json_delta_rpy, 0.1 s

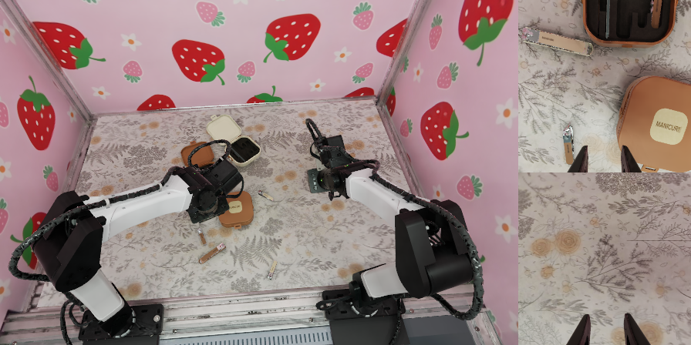R 331 -243 92, 52 5 -85, 9 -100 0, 29. L 264 83 85, 34 9 -94, 33 -94 3, 27. Camera -136 -45 849, 56 -2 -83, -7 -100 -2

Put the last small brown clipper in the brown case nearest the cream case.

{"left": {"position": {"x": -8.2, "y": 10.2, "z": -9.6}, "rotation": {"roll": 0.4, "pitch": 0.6, "yaw": 0.2}, "grip": 0.31}}
